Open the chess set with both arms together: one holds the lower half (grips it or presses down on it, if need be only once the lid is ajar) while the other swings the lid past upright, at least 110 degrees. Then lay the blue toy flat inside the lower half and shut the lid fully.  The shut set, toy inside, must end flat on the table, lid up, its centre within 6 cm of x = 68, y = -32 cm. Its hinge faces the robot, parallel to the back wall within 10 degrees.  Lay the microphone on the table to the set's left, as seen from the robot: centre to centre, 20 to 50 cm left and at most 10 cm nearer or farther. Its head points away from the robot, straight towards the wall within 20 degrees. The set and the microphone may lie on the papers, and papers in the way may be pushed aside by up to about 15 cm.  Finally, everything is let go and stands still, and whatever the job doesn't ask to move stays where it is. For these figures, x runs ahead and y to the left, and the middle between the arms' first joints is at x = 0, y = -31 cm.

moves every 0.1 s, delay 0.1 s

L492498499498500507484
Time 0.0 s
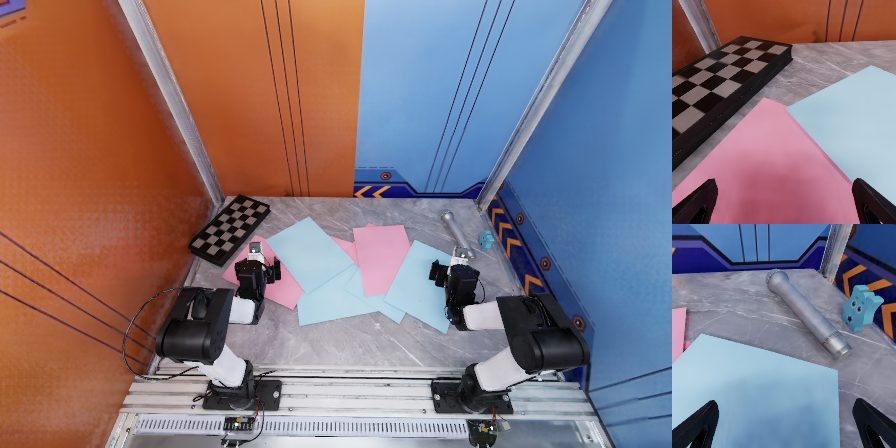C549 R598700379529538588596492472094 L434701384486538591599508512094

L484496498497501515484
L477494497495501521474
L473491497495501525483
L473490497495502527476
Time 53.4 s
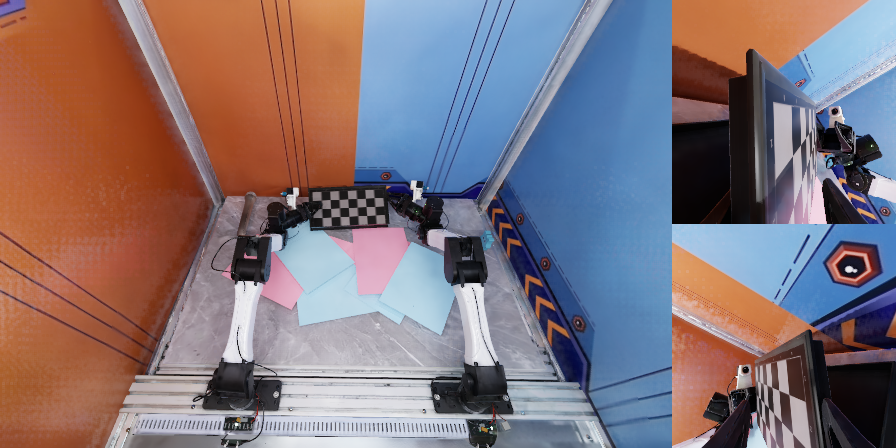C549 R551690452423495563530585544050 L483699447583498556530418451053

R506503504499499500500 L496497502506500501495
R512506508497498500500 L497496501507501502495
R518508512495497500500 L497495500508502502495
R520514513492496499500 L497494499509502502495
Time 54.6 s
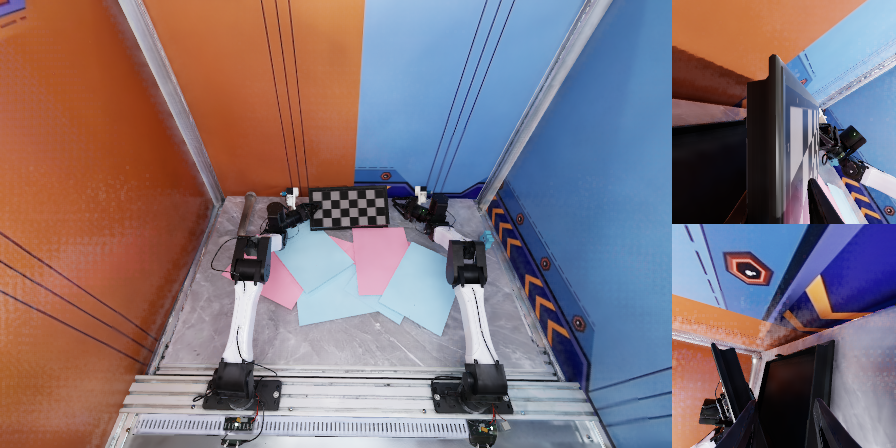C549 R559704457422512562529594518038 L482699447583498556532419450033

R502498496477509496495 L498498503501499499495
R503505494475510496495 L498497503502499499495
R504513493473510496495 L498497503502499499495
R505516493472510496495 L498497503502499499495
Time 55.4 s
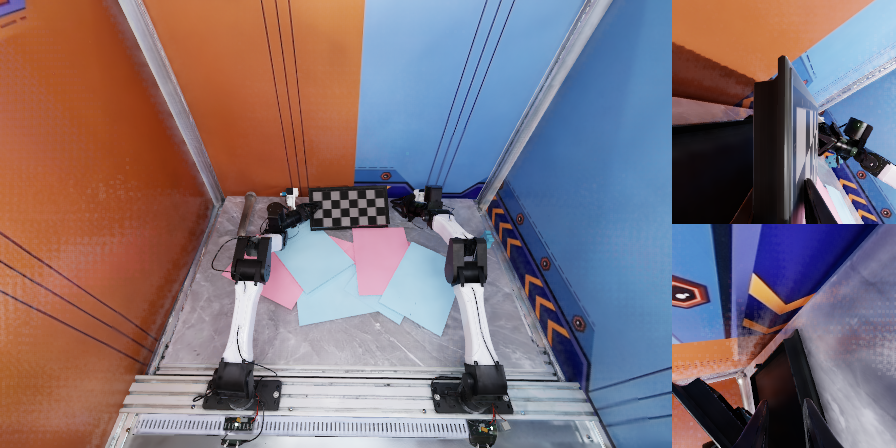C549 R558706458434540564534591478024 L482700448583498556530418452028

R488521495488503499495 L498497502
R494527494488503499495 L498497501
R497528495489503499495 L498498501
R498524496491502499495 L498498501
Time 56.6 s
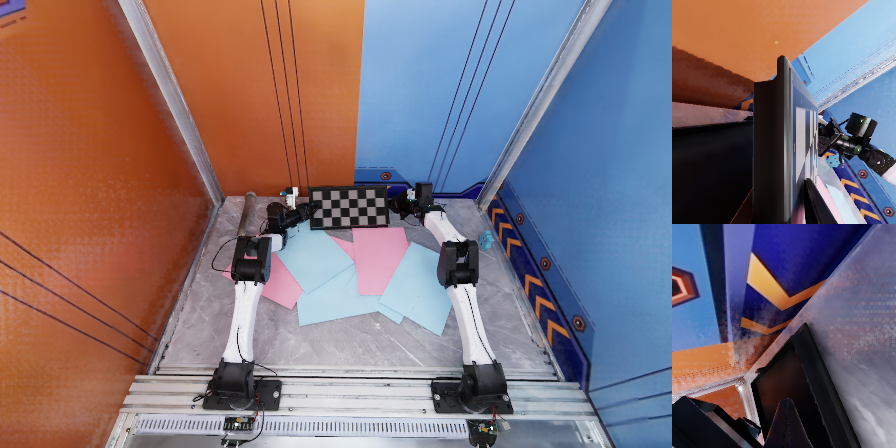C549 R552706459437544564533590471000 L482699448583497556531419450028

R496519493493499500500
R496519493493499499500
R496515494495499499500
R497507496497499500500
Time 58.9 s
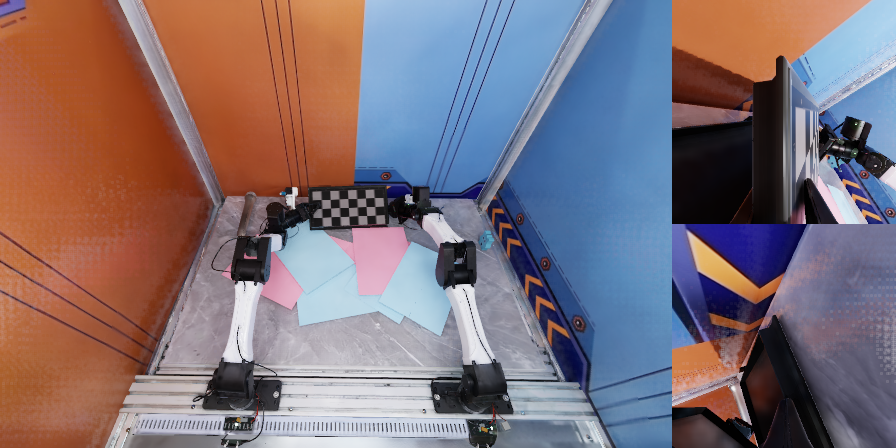C549 R551712457436548560534588465000 L482699448582497557531419450028

R498512501
R498517501
R498521501 L501495495507503502500
R498524500 L502491491513507505500
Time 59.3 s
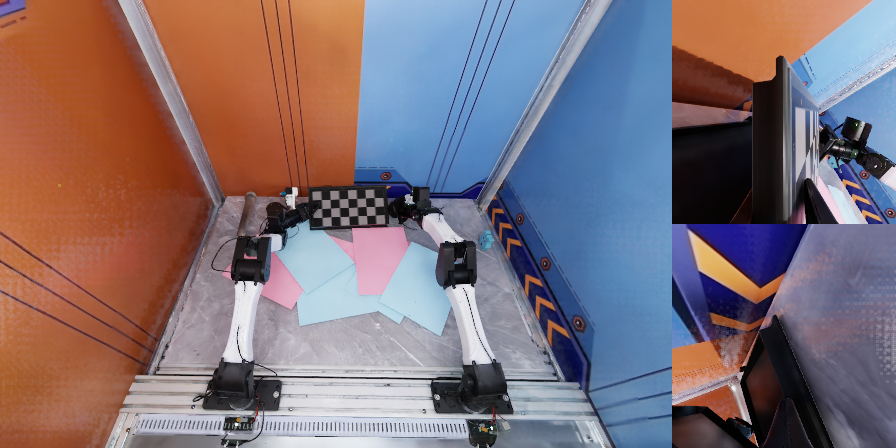C549 R551712457436547561533588466000 L482699448582497557531419450028

R499524500 L503486486520510508500
R499524499 L504483482526513510500
R500524499497501499500 L505482478529515512500
R501524499497502499500 L506482475530516513500
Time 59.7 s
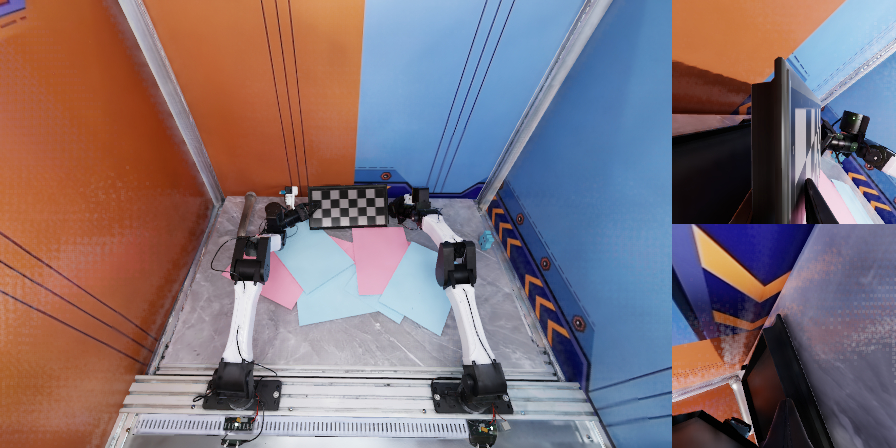C549 R550712458435546561533589469000 L481697447584494553533428440029

R502524499497502499500 L506485473530515514500
R504524500497502499500 L506486471530515515500
R505524500497502498500 L507487468531514515500
R505523500496503498500 L509486465532514516508
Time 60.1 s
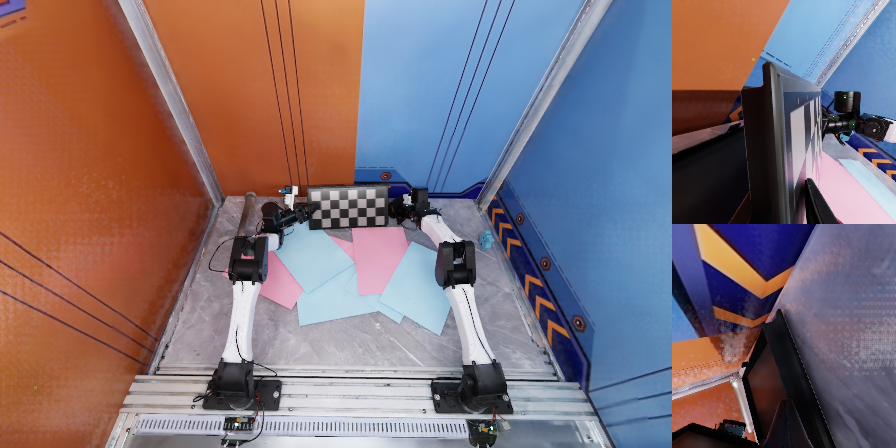C549 R549712457434545561533589470000 L481694443589492545535447423029

R505523500497503498500 L510488464532513517500
R505522500497502498500 L511489463532513517500
R504522499497502498500 L512490463531513517500
R503519499497502499500 L512492464530513517500
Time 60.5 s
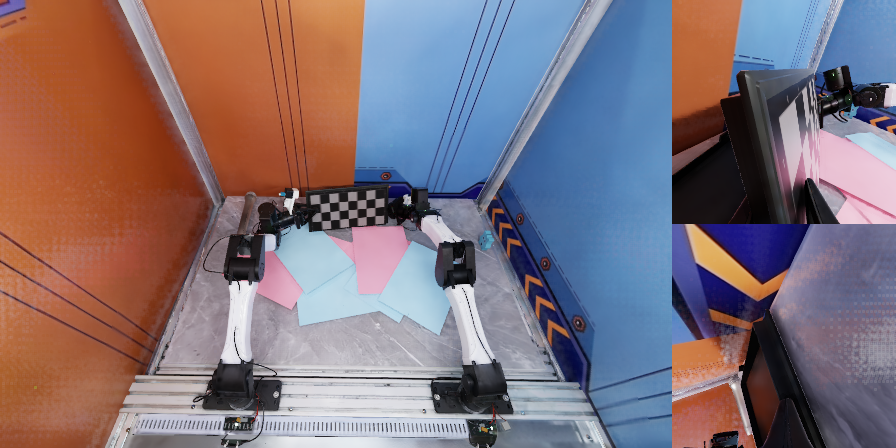C549 R549715458436546561534589468000 L480692436592494539537474411029

R502508500 L511497466527512517500
R502507499 L510501467525512517500
R502507499 L509504468523512517500
R501507498 L509506469522511517500
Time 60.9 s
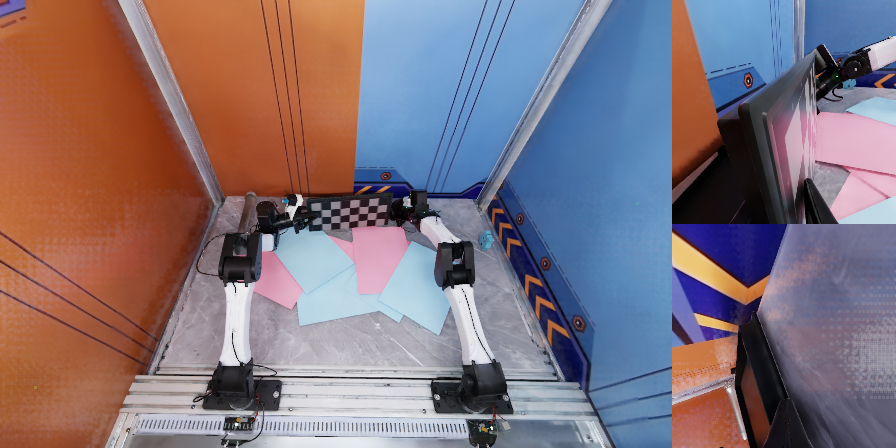C549 R550716458437547562534588468000 L481691429594499534533507406028

R501507498 L508509469520511517500
R501507498 L508511470519510516500
R501507497497500500500 L508514470518509515500
R501507497497500500500 L507516470518508514500
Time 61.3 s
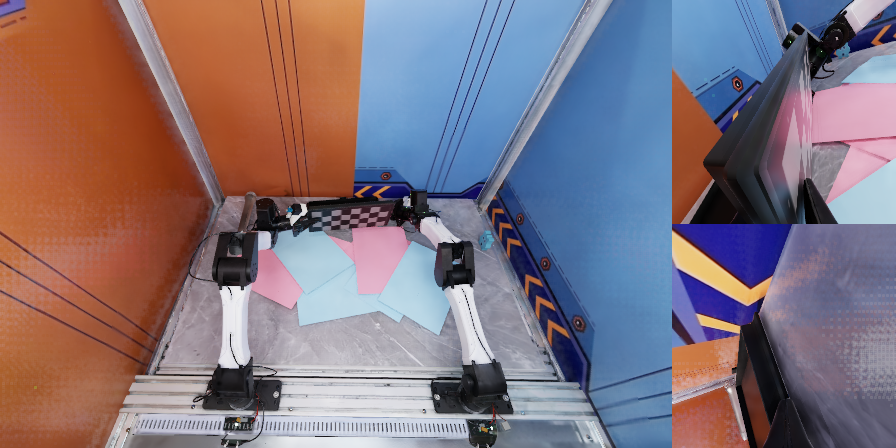C549 R550716458437546562534589469000 L481692424595509531526537411028

R501507497497500500500 L507518471517508514500
R502507497497500500500 L506518472517507514500
R501492497497500500500 L506514478510506509500
R501477497497500500500 L506509483503506504500
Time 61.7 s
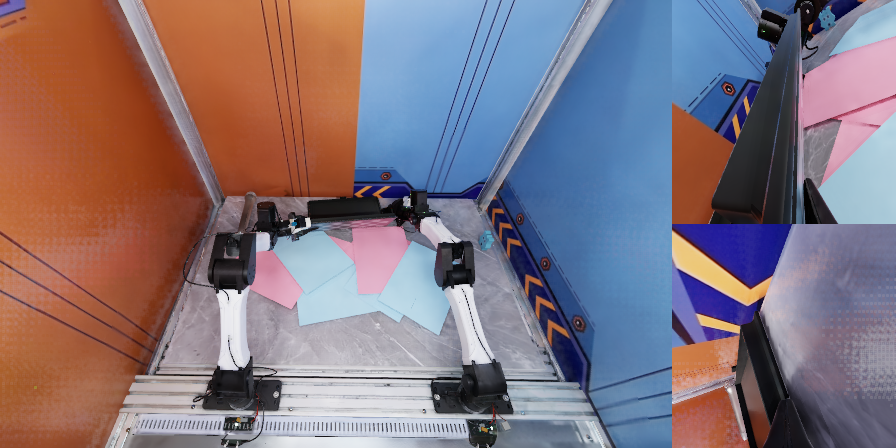C549 R550716458437546562534589469000 L481696419593517532516560422028

R501468497497500500500 L507502487499506500500
R509455497501498498510 L508497487497506497500
R517443498505496496510 L508495487496506496500
R518437499509494495508 L509494487495506495500
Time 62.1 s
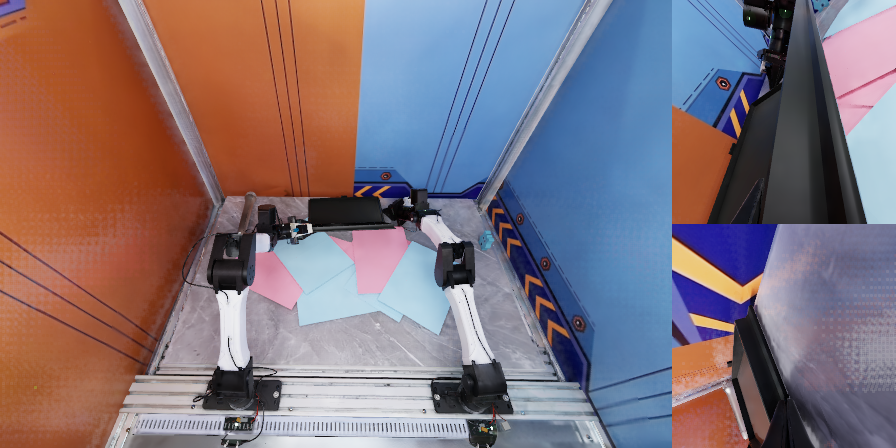C549 R550716457437550559535587464005 L481699418592521534513565425028

R526432498513492492516 L507493488495506495500
R522432503515493494516 L506492490496506495500
R527424504519492493509 L505492491497505496500
R518428505518493495500 L504493493498504497500
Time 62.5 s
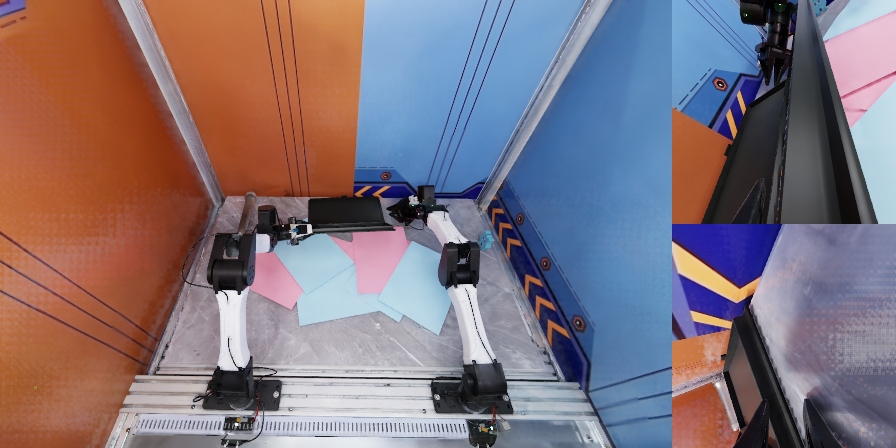C549 R557714454438555555542583464025 L481699417593521532513562423028

R517427504520492494500 L503495495499503498500
R509427505519493496512 L502498497
R504428507518494498512 L501501499
R501426508518496500507 L501502500
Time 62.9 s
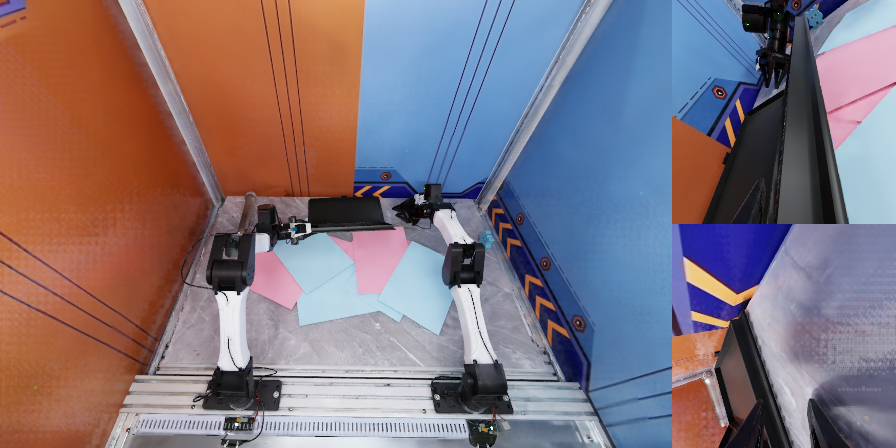C549 R562713453439558554548581468034 L482697415594518528512561422028

R500428509517497500500 L500502501
R511430504519494494500 L500502501
R511428506519494494500 L500502501
R520425502521492488500 L500502501
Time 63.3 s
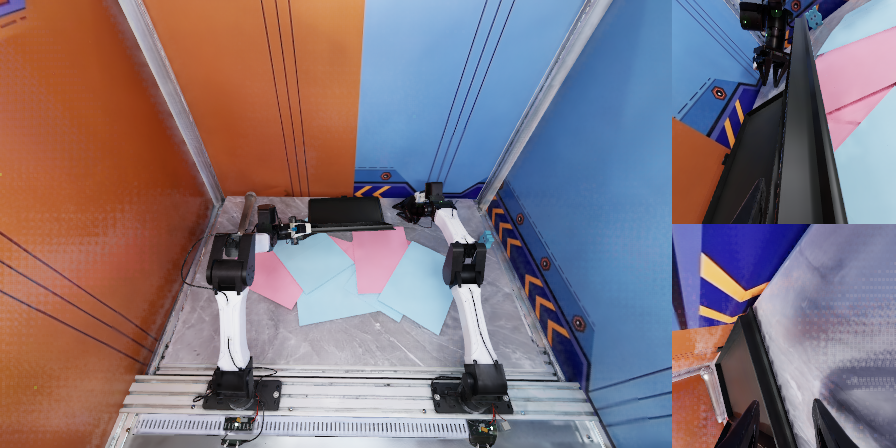C549 R563710453439558554551581472037 L482697415594518528512561422028

R517431502519494491511 L500502501
R519445495516493485511 L500502501
R521451491515493481506 L500502501
R524453488516492476512 L500502501
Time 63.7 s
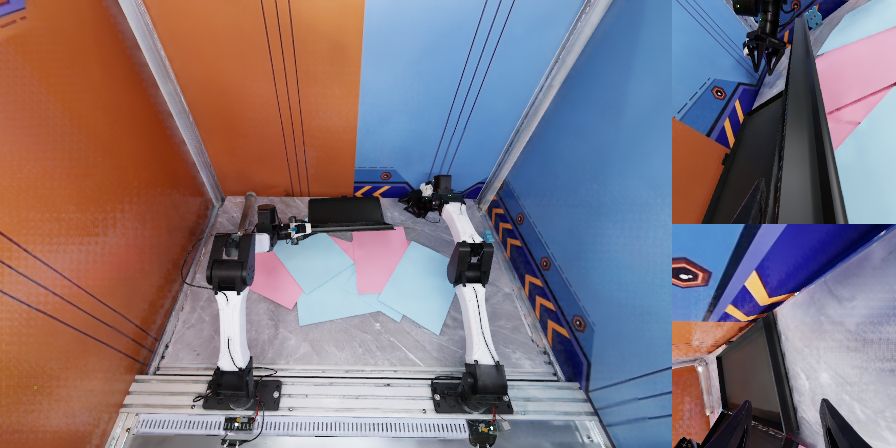C549 R568702452441559555561577483048 L482697415594518528512561422028

R527453487517492474512
R530450488519492472517
R532449491520492471511
R532451491520492471517
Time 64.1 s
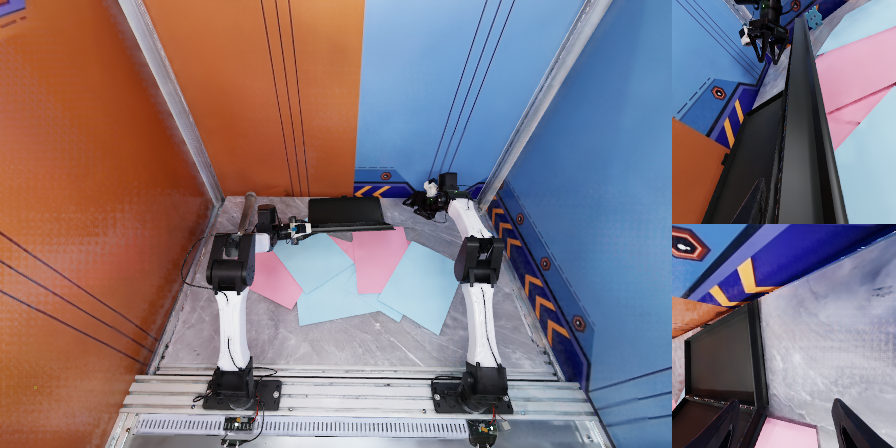C549 R574700445451568554578562493067 L482697415594518528512561422028

R532452492519492471511
R531454492518491471514
R532454494518490471509
R532456492516489471509
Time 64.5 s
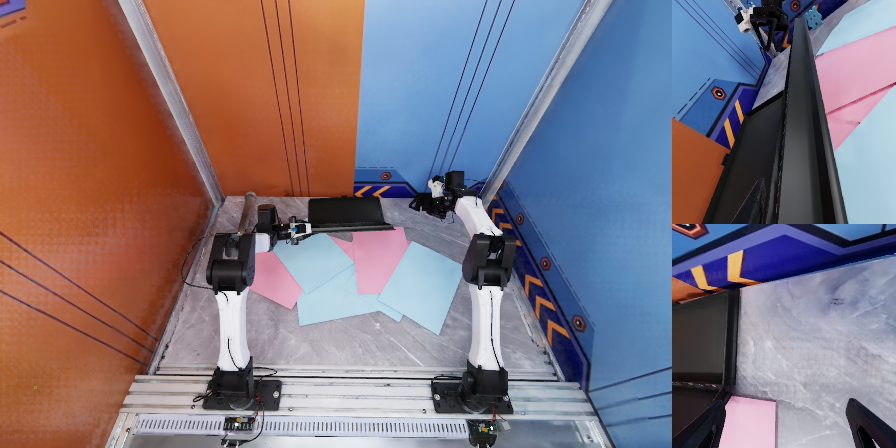C549 R582696440464575555592539506087 L482697415594518528511561422028

R532458491513488471500
R532460490510487472500
R531463488508486472500
R530464486506486472500
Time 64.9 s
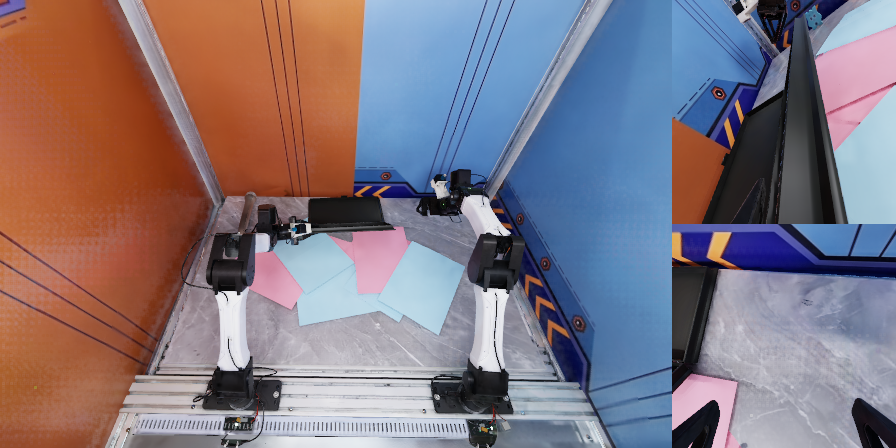C549 R590695436477580555597515520093 L482697415594518528511561422028

R530462486506486472500
R529460486505486472500
R529461486505485473500
R530463485504485473500
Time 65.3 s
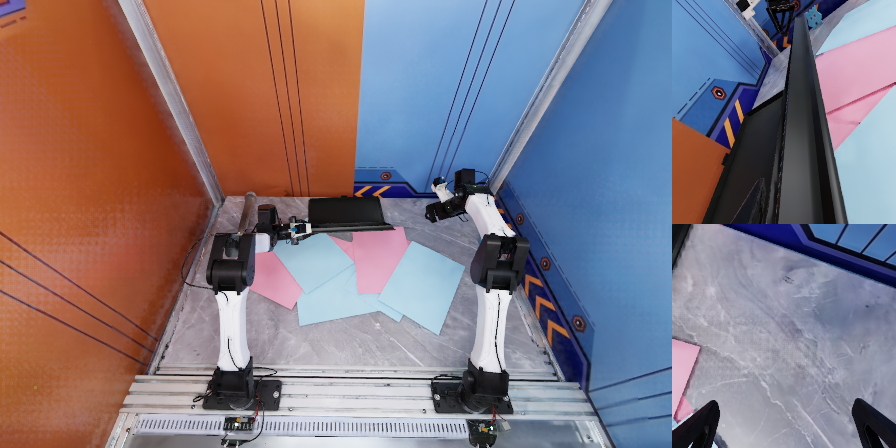C549 R597694432490586550594491534093 L482697415594519528511561422028

R531465484503486473500
R531467483503486473500
R530468484502486473500
R530469485501485474500
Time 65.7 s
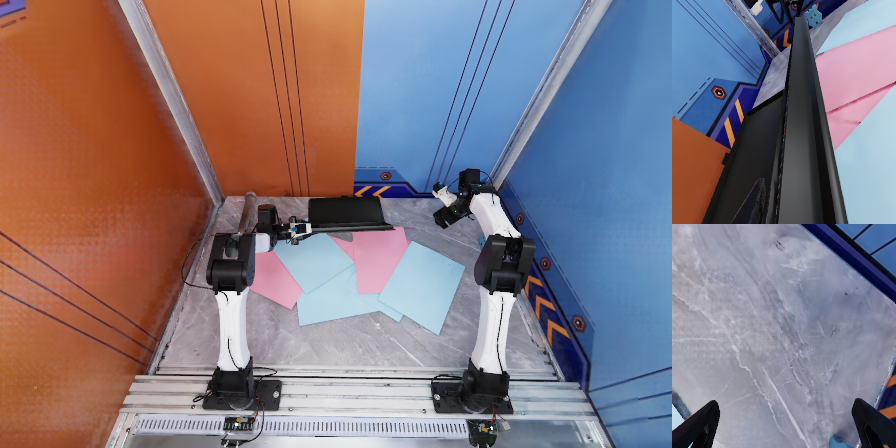C549 R605694426503589546583472549093 L482697415594519528511561422028

R530469487500484474500
R530472485497484476500
R530474484495484477500
R529475484494483478500
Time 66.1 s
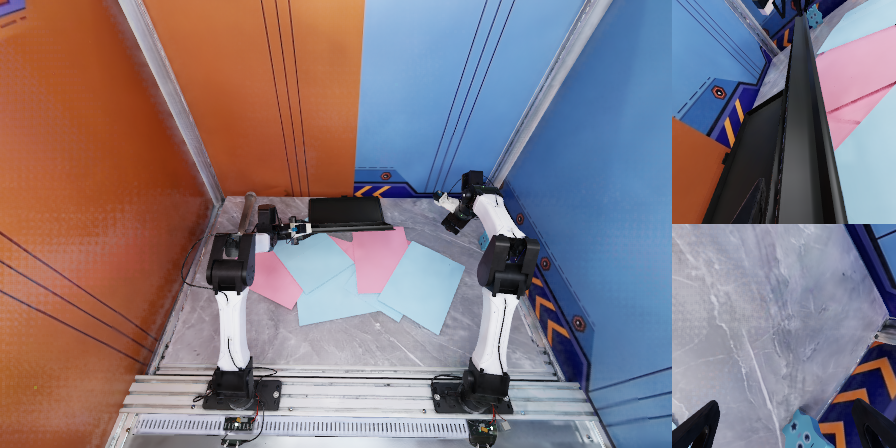C549 R612694422516590541565460564093 L482697415594519529512561422028

R528476484493483478500
R528477484492483478500
R528478483491484479500
R528480483491484479500
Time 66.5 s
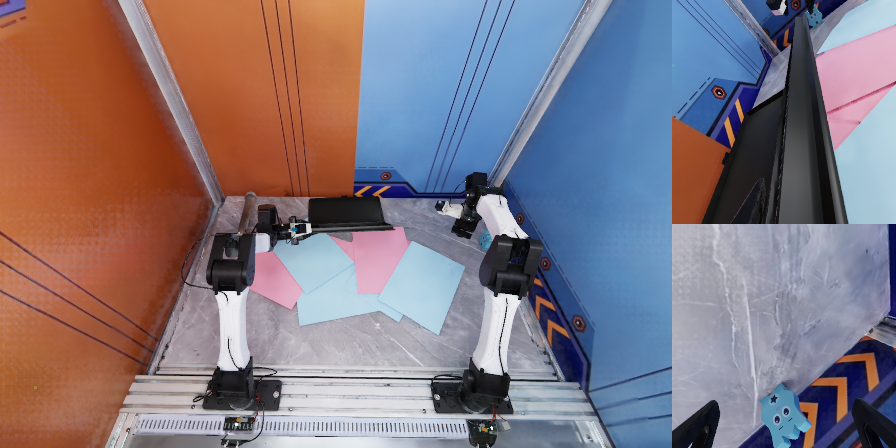C549 R619695417526591534545458579093 L482697415594519529512561422028

R528481482490484479500
R527482483490485480500
R525478486493486481500
R522476489495488484500
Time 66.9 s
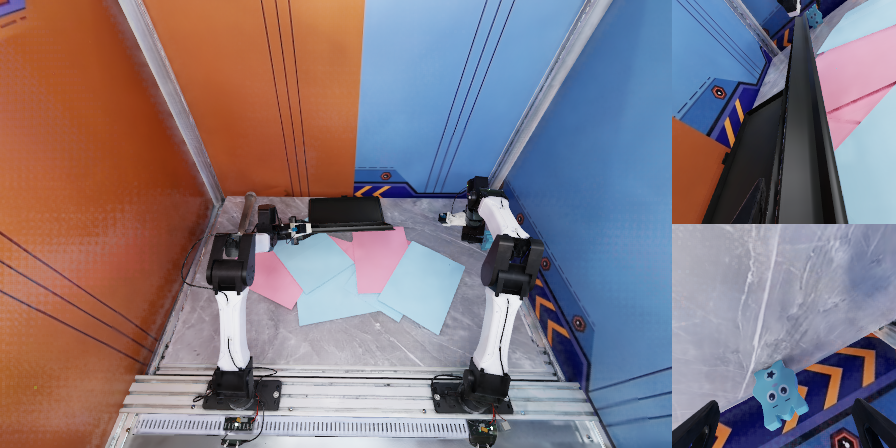C549 R626698412536590525524465590093 L482697415594519529512561422028

R516474492499492488500
R515471497502494489500
R514470497503494490500
R514470497503495490500
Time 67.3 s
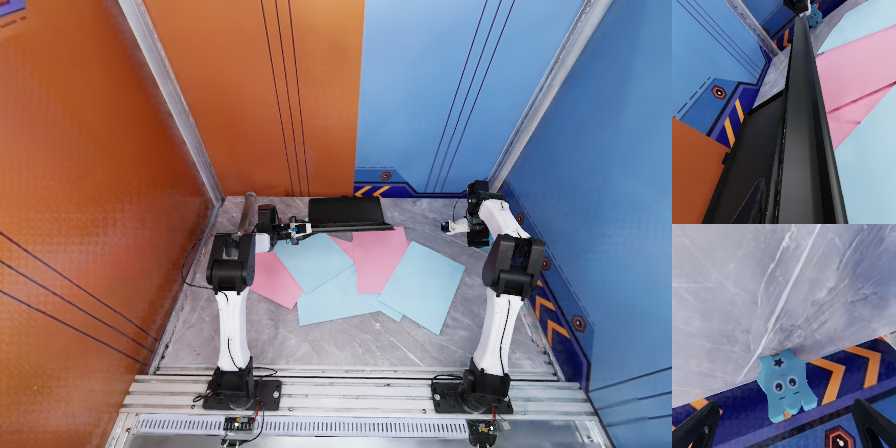C549 R629700409543588521512472595093 L482697415594519529512561422028

R514470497502495490500
R515470498502495490500
R514471498503496491500
R511471498504497493500
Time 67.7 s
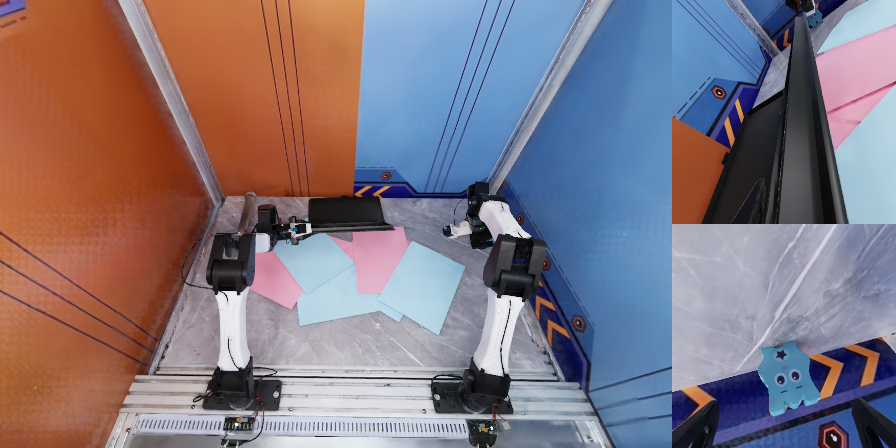C549 R631700407547586520504475597093 L482697415594519529512561422028

R509470499505499495500
R507469501506500496500
R506469502507501496500
R506469502507501496500
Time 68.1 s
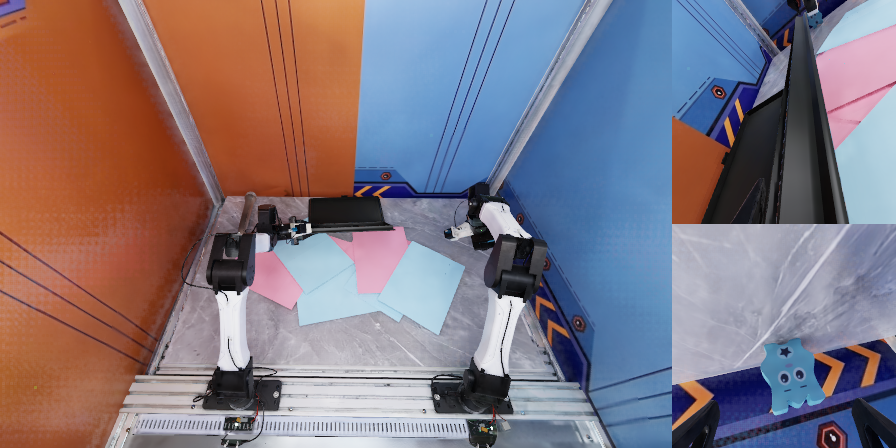C549 R632700407548585520501477597093 L482697415594519529512561422028

R506469502507501497500
R505472501506501497500
R504481501504501498500
R502493501
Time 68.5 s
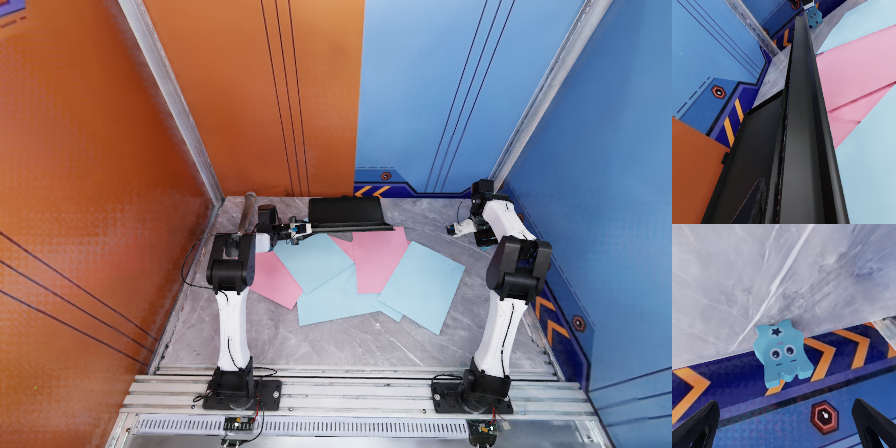C549 R634693407551583523501472596093 L482697415594519529512561422028

hold
R500503502
R500503502
R500502502
R500503501
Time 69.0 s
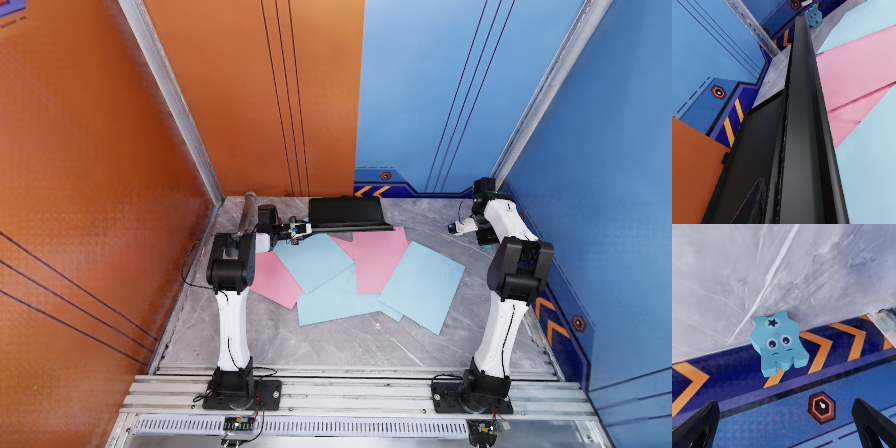C549 R634692407551582524501471596093 L482697415594519529512561422028

R500504500
R500505500
R500505500
R500505500
R500506499
R500506499
R500505499
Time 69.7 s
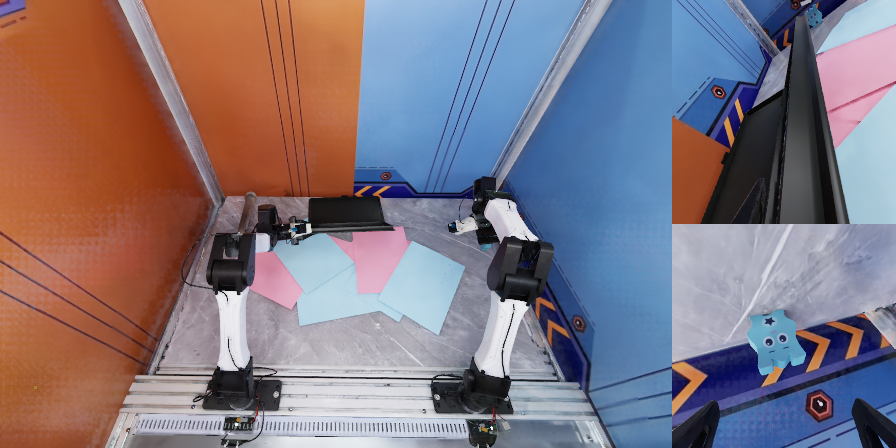C549 R634691407552582525501471596093 L482697415594519529512561422028

R499504499
R499502499
hold
hold
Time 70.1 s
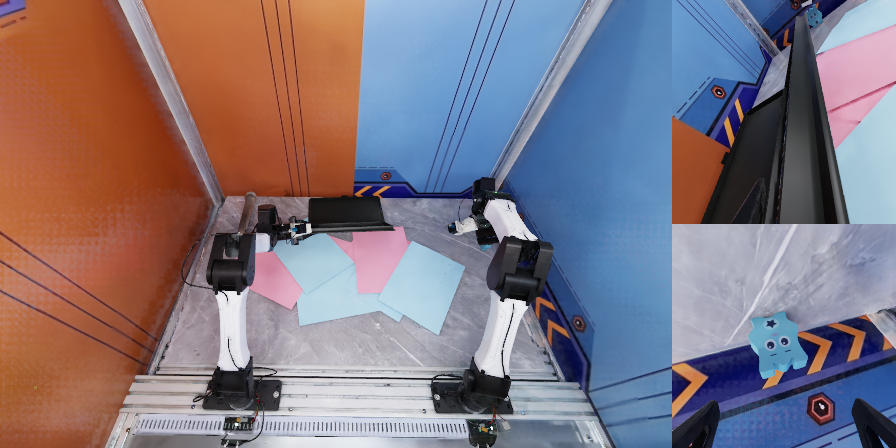C549 R634692407551582524501471596093 L482697415594519529512561422028

R506510503497500501500 L500500500500500500505
R513519506493500500500
R518526508491500500495 L500500500500500500505
R519528506490499500495 L500500500500500500505
R514522502493499500490
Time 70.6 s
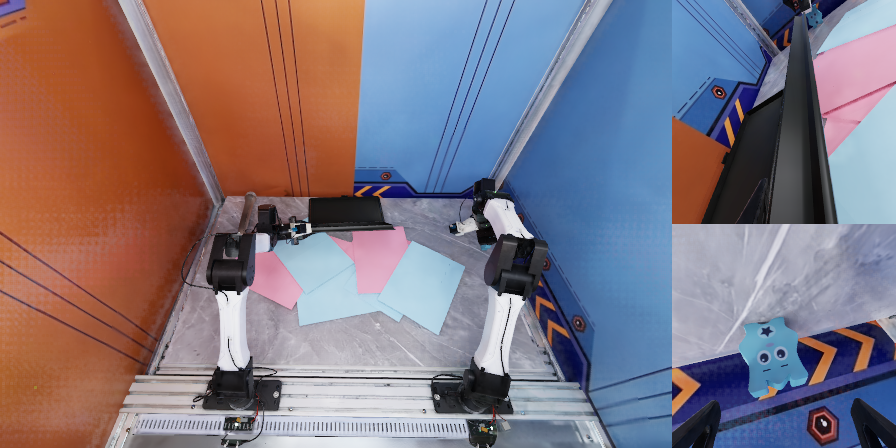C549 R638698410551583520502476597090 L482697415594519529511562422023

R511515501495498500492
R508510501498498500492 L500502498498500500505
R508510503499498500495 L500502499
R505507503 L500502499
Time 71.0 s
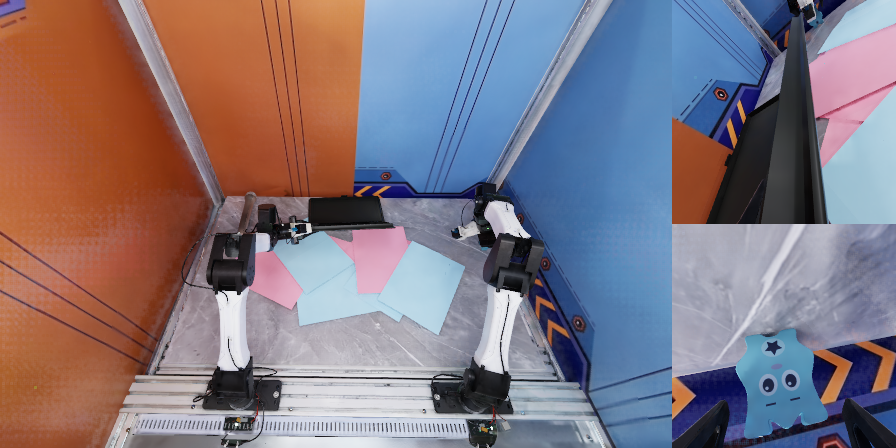C549 R642704410551585515502481598079 L482696416594518529511563423022

R502505503 L500502499
R500502503501499500495 L500502498
R499500504501499500495 L500502498
R499500504501499500490 L500502498
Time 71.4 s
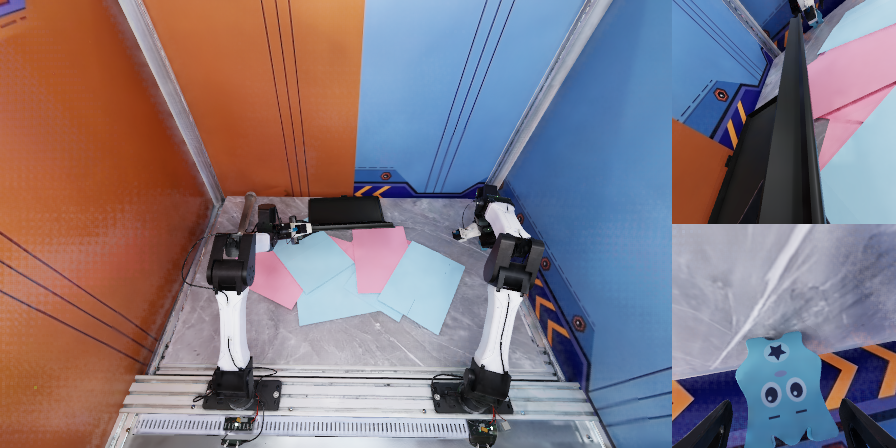C549 R644706410551585514502482598074 L482696416594518529511563423021

R499500503501499500490 L500502498
R499500503501499500490 L500502498
R499500502500499500490 L500502499
R498500501500499500490 L500502499
